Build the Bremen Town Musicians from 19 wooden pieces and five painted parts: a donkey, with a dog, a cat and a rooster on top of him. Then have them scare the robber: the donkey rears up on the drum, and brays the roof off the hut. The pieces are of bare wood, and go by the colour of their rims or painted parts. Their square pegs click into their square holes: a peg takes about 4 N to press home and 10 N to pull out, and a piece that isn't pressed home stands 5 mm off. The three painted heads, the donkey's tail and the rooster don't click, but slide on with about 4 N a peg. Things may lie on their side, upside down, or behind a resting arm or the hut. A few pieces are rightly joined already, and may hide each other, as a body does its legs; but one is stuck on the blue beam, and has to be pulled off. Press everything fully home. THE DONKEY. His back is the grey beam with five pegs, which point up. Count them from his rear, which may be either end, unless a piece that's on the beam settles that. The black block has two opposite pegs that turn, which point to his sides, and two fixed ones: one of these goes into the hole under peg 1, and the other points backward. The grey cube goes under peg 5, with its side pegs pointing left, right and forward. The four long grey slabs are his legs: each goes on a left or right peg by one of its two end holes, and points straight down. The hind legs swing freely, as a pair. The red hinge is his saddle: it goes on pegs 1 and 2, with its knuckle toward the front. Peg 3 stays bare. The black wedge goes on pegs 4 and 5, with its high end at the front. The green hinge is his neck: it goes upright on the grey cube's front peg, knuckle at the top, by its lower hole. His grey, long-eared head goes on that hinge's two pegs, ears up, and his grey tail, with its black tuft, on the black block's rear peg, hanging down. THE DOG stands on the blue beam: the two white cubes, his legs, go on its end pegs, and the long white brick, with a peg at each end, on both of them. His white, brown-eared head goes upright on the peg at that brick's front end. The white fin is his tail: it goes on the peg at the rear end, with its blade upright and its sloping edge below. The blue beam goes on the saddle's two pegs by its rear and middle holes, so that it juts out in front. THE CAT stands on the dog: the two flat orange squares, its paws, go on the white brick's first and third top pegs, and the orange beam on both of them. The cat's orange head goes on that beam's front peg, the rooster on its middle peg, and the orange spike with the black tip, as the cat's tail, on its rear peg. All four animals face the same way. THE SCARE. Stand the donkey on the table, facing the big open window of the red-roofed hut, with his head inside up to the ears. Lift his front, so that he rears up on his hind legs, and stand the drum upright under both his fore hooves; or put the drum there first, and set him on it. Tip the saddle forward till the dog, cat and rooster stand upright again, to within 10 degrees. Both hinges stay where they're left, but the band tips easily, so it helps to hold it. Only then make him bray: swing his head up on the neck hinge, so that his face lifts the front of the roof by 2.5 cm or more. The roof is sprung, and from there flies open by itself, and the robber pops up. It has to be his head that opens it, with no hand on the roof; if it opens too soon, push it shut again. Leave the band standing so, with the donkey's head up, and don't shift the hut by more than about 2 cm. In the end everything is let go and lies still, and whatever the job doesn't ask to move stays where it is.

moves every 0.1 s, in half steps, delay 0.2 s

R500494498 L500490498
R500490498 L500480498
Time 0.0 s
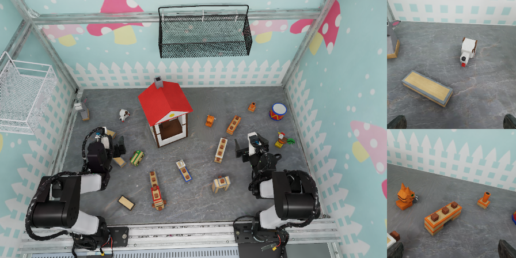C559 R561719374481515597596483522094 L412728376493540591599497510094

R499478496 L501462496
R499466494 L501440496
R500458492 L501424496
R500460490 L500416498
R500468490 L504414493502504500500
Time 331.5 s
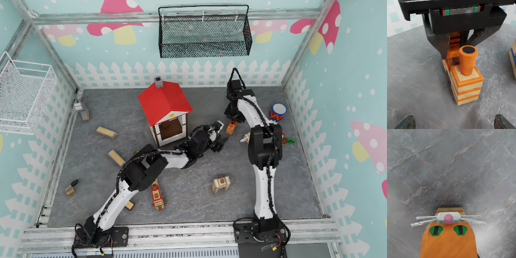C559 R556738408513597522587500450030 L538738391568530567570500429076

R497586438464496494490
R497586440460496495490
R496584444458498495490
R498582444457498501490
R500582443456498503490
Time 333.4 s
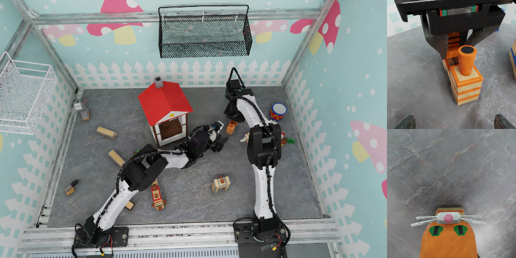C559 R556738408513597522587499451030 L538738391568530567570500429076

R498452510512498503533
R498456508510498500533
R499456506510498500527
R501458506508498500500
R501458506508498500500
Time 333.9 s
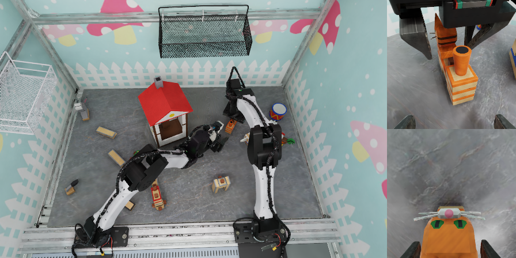C559 R555737409512597523587501451060 L538738391568530567570500429076

R501460504508498500500
R501460504508498500500
R500452502508498500500
R500444500508500500500
R497426495508500500500
R494410489508500500500
R493394484508500500500
R490386481508500500500
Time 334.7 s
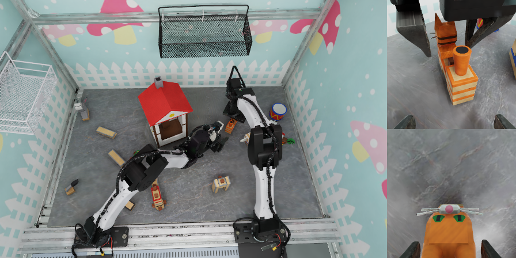C559 R555734408511596524587502451061 L538738391568530567570500429076

R494416482505500497500
R500448482499502496500
R504478480495504495500
R507490485495504495500
R508496490495504495500
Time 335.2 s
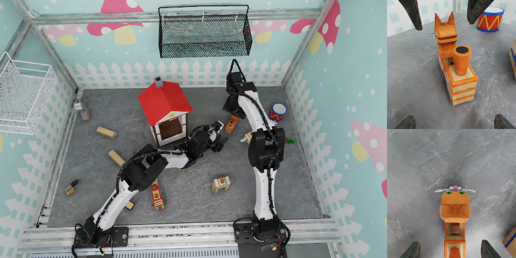C559 R553724407511596525588503453061 L538738391568530567570500429076

R508500492495504493500
R508502493495504493500
R507500495495504493500
R507500497497504493500
R506500499497504493500
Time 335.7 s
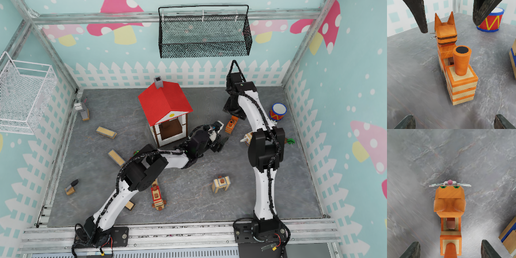C559 R553724405511597523588501452061 L538738391568530567570500429076

R507502497497504493500
R507502497497504493500
R506502499497504493500
R506502499497502493500
R506502499497502493500
R506504499497502495500
R506504499497502495500
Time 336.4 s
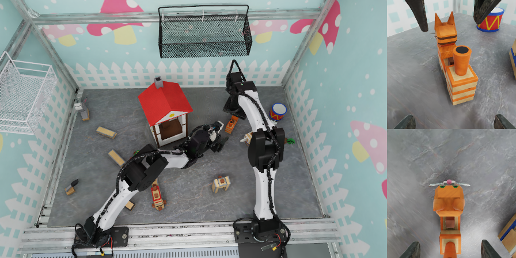C559 R553724405512597522588501452061 L538738391568530567570500429076

R506504499497502493500
R506504499497502493500
R506504499497502495500
R506504499497502495500
R506504499497502493500
R506504499497502493500
R506504499497502495500
R506504499497502495500
R506502499497502493500
R506504499497502493500
R506502499497502495500
R506504499497502495500
R506504499497502493500
R506504499497502493500
R506504499497502493500
R517496498497496495500
R528490496497490495500
R547480492495478495500
R558472488495470497500
R578462480493460496500
R584454473493452496500
R581444467495444497500
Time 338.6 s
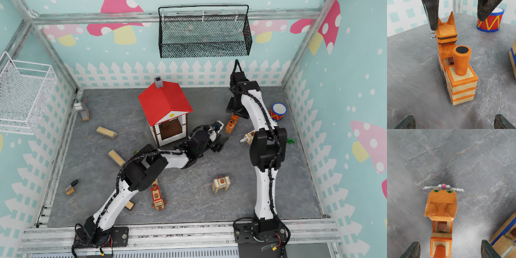C559 R560724405510597520593498463061 L538738391568530567570500429076

R574444463494440499500
R568450460494438499500
R566458459494438499500
R563464454494438501496
R562466452494438501500
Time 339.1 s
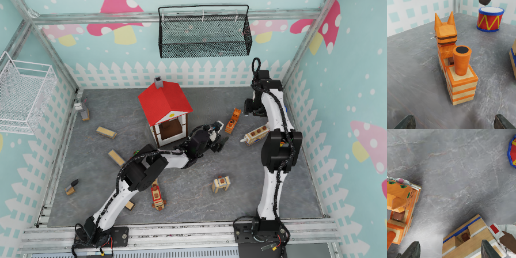C559 R574719401505598519599497489061 L538738391568530567570500429076

R560466450494436501500
R556468449495436503500
R553468446497436503500
R551468446499436506500
R547468443501436506500
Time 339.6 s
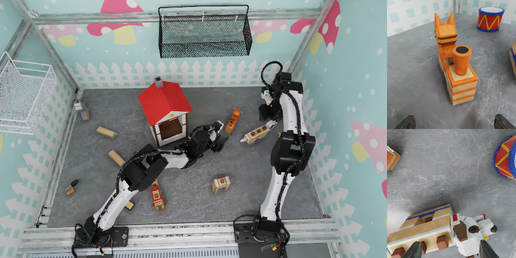C559 R589717394497599514596499527058 L538738391568530567570500429076

R543470442503436507500
R540472441503436507500
R538474441505436507500
R533476444507440508500
R527478444508444510500
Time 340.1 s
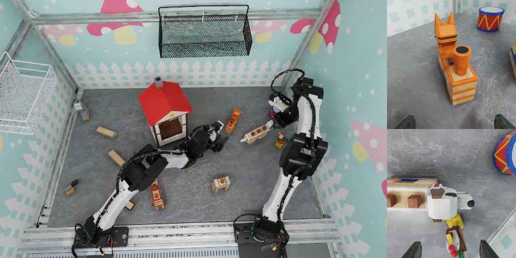C559 R600716387490599513584501555058 L538738391568530567570500429076

R516478454508452508500
R504484462507462508500
R496490471507470506500
R493494474505476505500
R496494481505482505500
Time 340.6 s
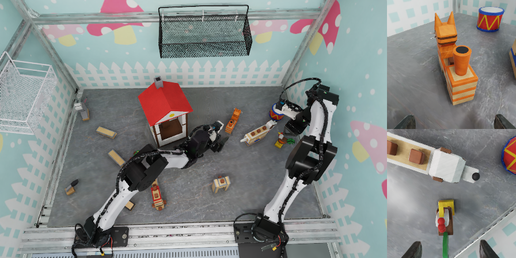C559 R607717381483598513566501575058 L538738391568530567570500429076

R499492485505488503500
R496492489505494503500
R492494490503496503500
R493488492
R494482490
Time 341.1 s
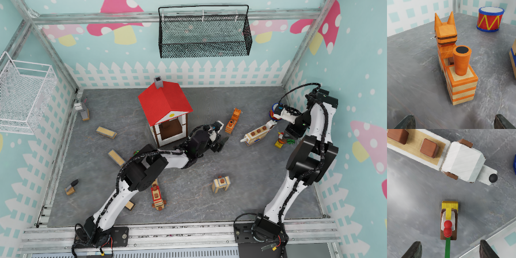C559 R606721379481597512558501581058 L538738391568530567570500429076

R494480490
R492480488
R492478488
R492478488
R493478486
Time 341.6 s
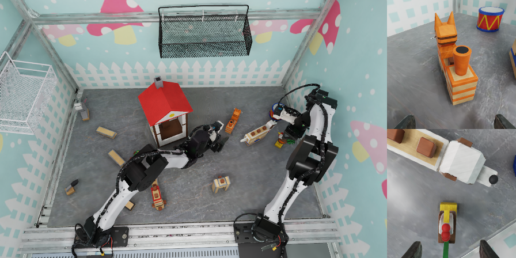C559 R607721380481597513558500581058 L538738391568530567570500429076

R493478486
R493478486
R493478486
R493478486
R493480486
R494488489
R498496491
R499502496
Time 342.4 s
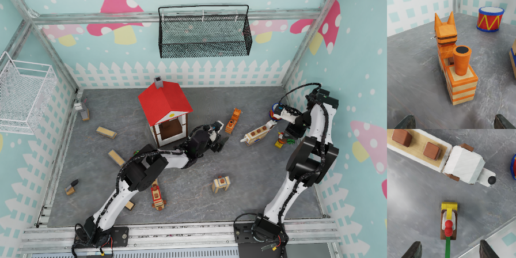C559 R606719379480597515558499582058 L538738391568530567570500429076

R500504498
hold
R502504498
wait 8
R497522503498504498500
R495542505497510497500
R494560509495512497500
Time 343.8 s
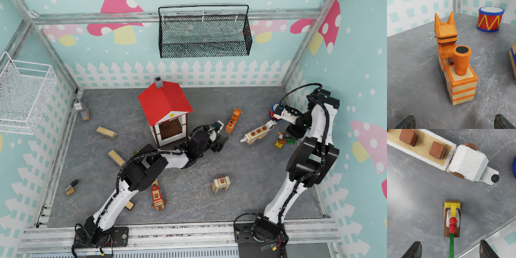C559 R606718378480597514558500582058 L538738391568530567570500429076

R500560516499512494500
R504542521502510492500
R501542523502506492500
R499538524502504492500
R498536518499502494500
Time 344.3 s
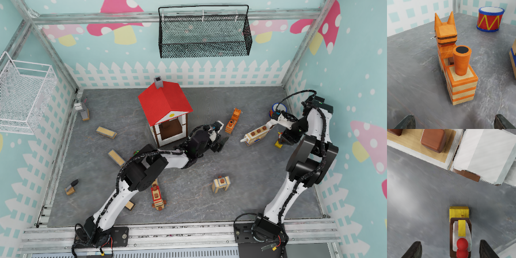C559 R605728377479597512562503578058 L538738391568530567570500429076

R497538516499502494500
R499540514
R497540512
R497536514
R497536514
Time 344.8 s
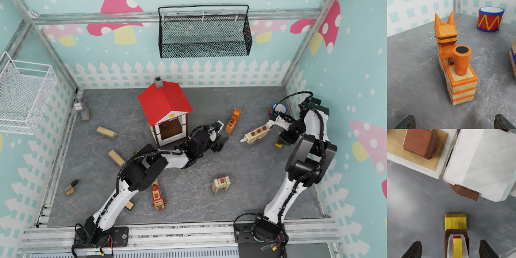C559 R604732378480597514562502578058 L538738391568530567570500429076

R497532512
R500522510498502498500
R502512509500502498500
R502512509
R502512509
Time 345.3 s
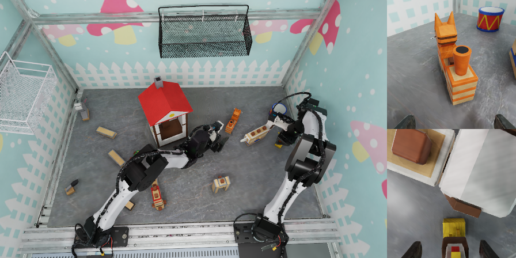C559 R604733379481597515562500578058 L538738391568530567570500429076

R502514509
R503514507
R500512508
R500514508
R501514506
R501514506
R501512506
R501512506
R501514506
R501512506
R501514506
R501514506
R501514506
R501514506
R501512506
R501512504
R499512504
R500512502
R500512502
R500512502
R500512502
R500512502
R500512502
R500512502
R500508502
R500504502
hold
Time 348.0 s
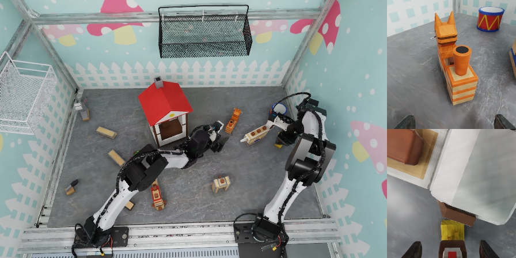C559 R604735380481597515563501578058 L538738391568530567570500429076

R500504502
R500508502496500499500
R500508502
R500506502
R500496502500498498500
R500486502
R500486502
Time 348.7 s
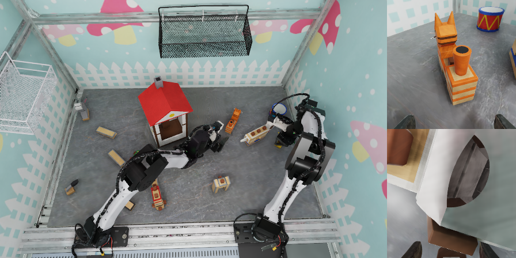C559 R604737380480597514563502577058 L538738391568530567570500429076

R500486502
R500486502
R500486502
R500486502
R500486502
R502486502
R502486502
R502486502
R501486504
R502486502
R502488502
R500490502
R500490502
R500490502
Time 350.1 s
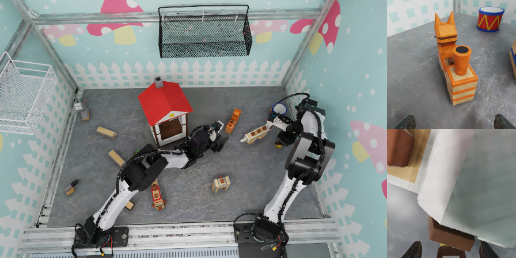C559 R604736380481597513563502577058 L538738391568530567570500429076

R502490502
R502490502
R502490502
R502490502
R500492502
R500492502
R500492500
R502492500
R502492500
R502492500
R502490500504500499500
R502486500505500497500
R502486500505500497500
R502488500
R502494500
R500500500502500500500
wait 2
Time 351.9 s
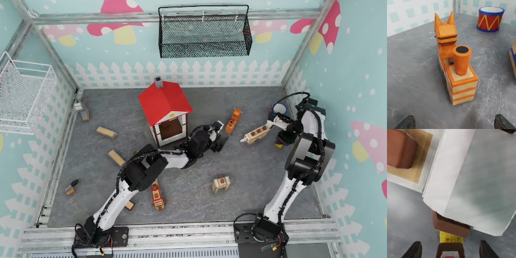C559 R604735380481597514563501578058 L538738391568530567570500429076

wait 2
R500500500502500500460
R500500500500500500460
R500500498500500500461
R500498500500500500476
R500498498500500500477
R500498500500500500477
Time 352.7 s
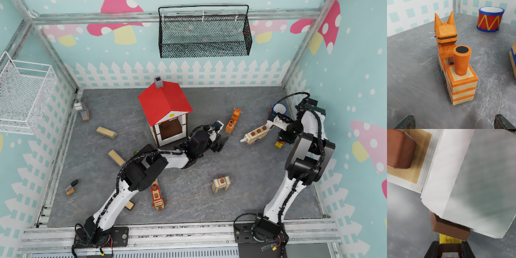C559 R604735380481597514563501578023 L538738391568530567570500429076

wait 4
R500488500
R500478500
R500460500
R500442500
R495422503502510498490 L500500498
R487408503500520498490 L499500496
R483408502498526498490 L499502496
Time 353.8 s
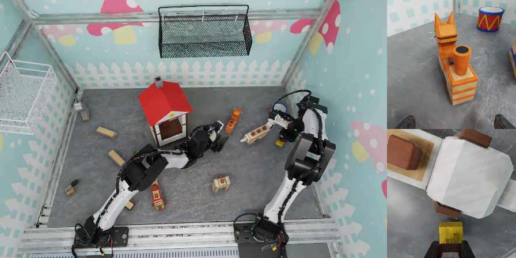C559 R604729381482597515563500577023 L538738391568530567570500429076

R472410506496534499490 L497502493
R464416504492544498490 L496502491500498498500
R471438500492540500490 L496502489
R467440503492544498490 L496496489
R464440506492552498490 L496490489505498497500
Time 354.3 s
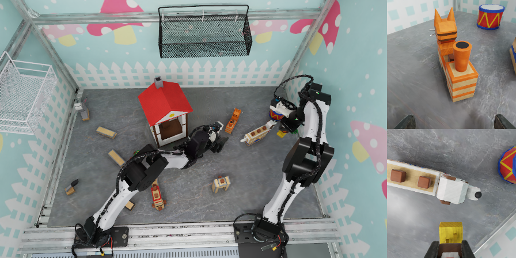C559 R600714384485597519574498567023 L537739391568531567570500429076

R455438517495558497490 L496486489505496495500
R448444521497560497490 L496482489505496495500
R448462523495564497490 L496476489506496493500
R449474526495566497490 L496472491506496491500
R450490532496568499490 L496468491508496492500
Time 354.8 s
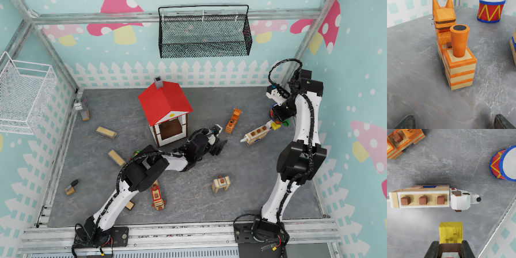C559 R590701387492597521589497545023 L536742388567532567571501429076

R451508536494568499490 L497464493508496492500
R450526542496568501490 L496464491508498492500
R449530546498568500490 L496466489506498493500
R447534548500568500490 L495468487506498493500
R445536554504568499490 L495468487505498495500
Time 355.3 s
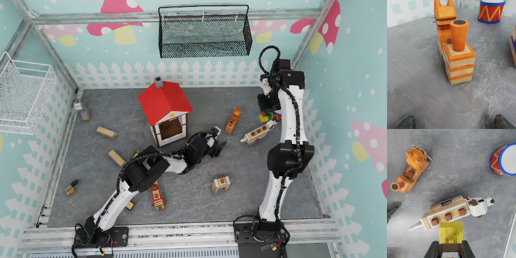C559 R575696393502597523599496510023 L534743387567529569572500430076

R447546556506568499490 L495468487505498495500
R447554554508568500490 L495470487505498495500
R454562553510564500490 L497470487505496495500
R461560555513558499490 L496470489505496495500
R470554553513550499490 L496470489505498495500
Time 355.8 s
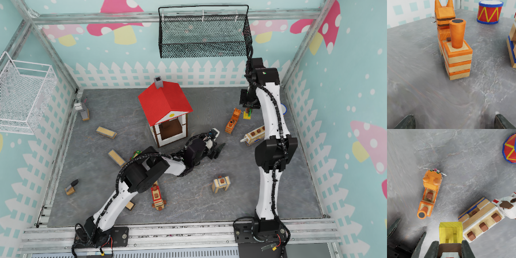C559 R562701399508597523598497479023 L533743385566528569572500431076

R486548544511538498490 L498470491505498495500
R494546538509530498490 L497470493505498495500
R499542533507524497490 L499472494
R500544529504518499490 L499472494
R496546528502514498490 L499472494
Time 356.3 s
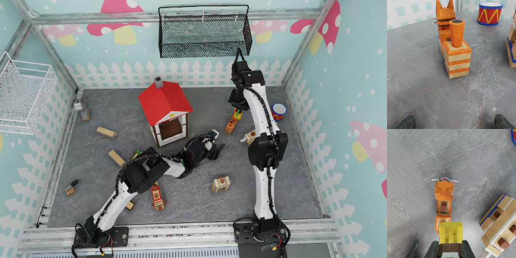C559 R556708404513596524590499457023 L532742384566527570573500432076

R496550526500512498490 L499472494
R497542524500510498490 L499472494
R500544520498506498490 L499472494
R500546518494506499490 L501472496
R500548516492504500490 L501472496
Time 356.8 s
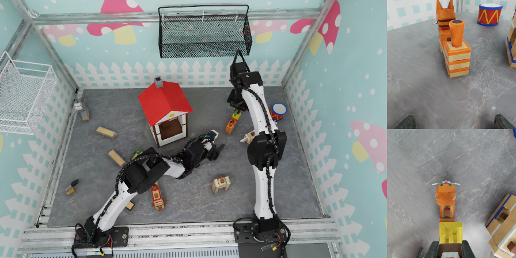C559 R555710405513596524588500452023 L532742383566526571573500432076

R500546516494504501490 L501472496
R501536513496504501490 L501472496
R502526511 L501472496
R504524511 L501472496
R504524511 L503472497
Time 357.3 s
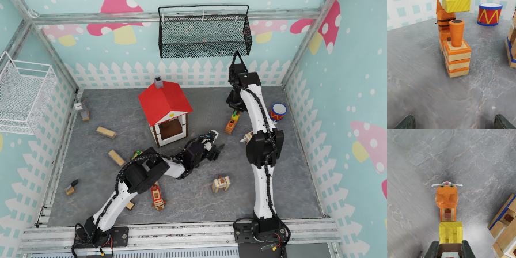C559 R555714406512597521588499452023 L532742383566526571573500432076

R504524511 L502476500
R504524511 L500486502
R504524511
R504524511
R504524511
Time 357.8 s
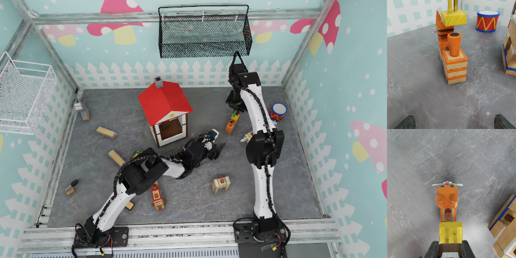C559 R555714406512597521588499452023 L533738383566524571573500432076

R504524511
R504524511
R504520509
R502514509
R502512509
R502512509
